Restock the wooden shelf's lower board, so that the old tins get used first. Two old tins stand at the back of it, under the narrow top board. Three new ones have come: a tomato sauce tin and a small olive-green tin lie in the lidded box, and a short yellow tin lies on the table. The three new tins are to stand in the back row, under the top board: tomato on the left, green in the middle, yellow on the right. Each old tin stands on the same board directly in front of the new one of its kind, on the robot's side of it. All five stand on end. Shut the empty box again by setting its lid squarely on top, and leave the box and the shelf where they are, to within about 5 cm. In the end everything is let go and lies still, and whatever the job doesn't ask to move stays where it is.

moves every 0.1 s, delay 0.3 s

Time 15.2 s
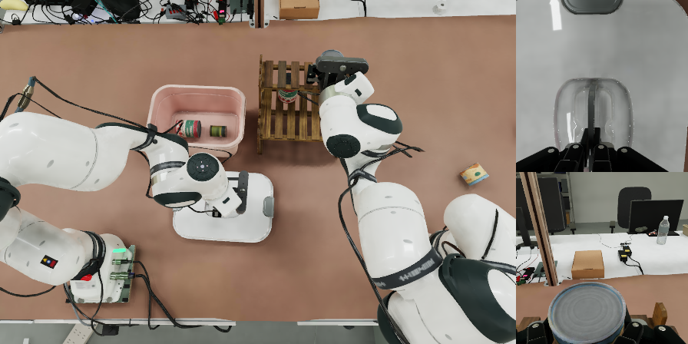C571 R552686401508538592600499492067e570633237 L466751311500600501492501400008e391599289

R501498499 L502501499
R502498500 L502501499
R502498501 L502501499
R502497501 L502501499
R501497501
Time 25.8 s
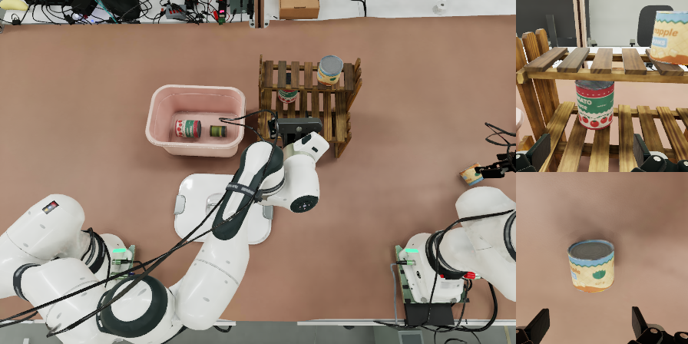C571 R684740339483592534411501454090e621595277 L524715377499537593600500501090e442666236

hold
hold
hold
hold
L503505508
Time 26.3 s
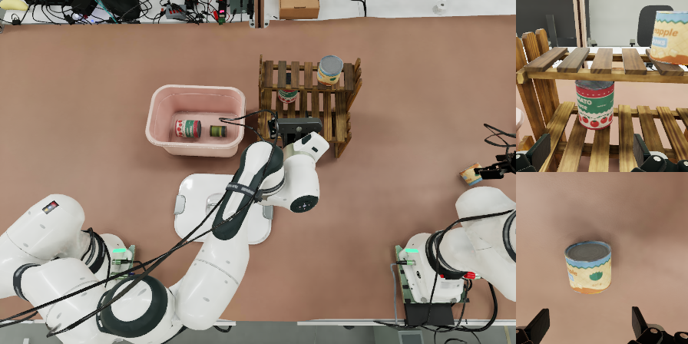C571 R683740338483593534411500454090e621595277 L524715377499537593600500501090e442666237

L506509516
L505517529
L506524539500499500500
L506522549
L507518555
L508511555
L508508552e512513546
L505505542e508510537
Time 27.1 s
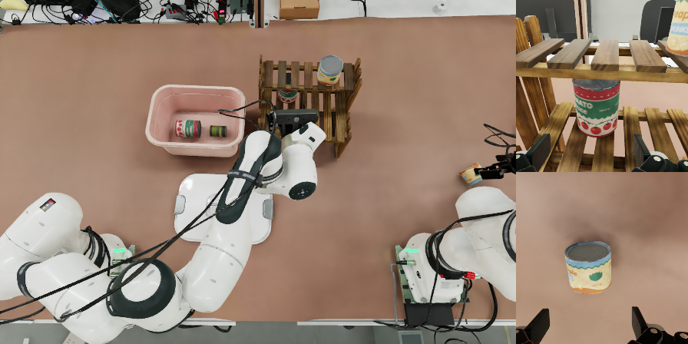C571 R683741338483593534411500454090e621595277 L523721387498540592600500502090e445667244

L503504533
L504504519
L505504508
L507504501
L507504499
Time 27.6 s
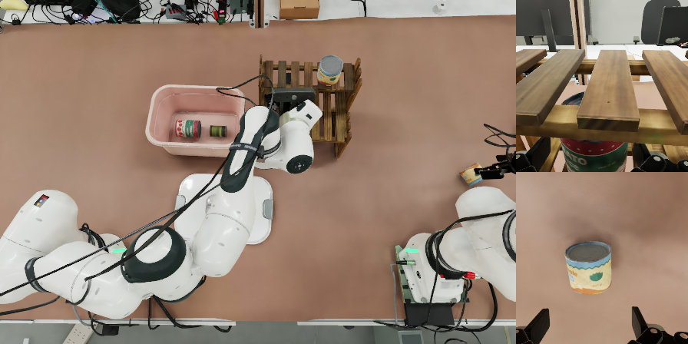C571 R683741338483593534411500454090e621595277 L522722405498539592600502502090e449668258

L506504500
L505504500
L503503501501499499483
L502503502502499499483
L500502503502499499460
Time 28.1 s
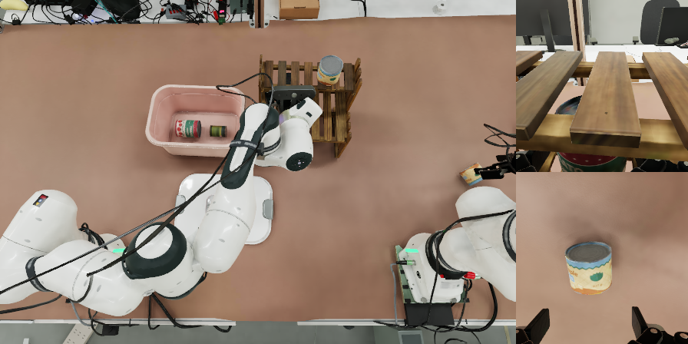C571 R683741338483593534411500454090e621595277 L523722406499539592600501501090e450669260

L499501503501499499460
L497500502501499500460
L495499500501499500460
L494493497500499500460
L493486495500500500460e498485492
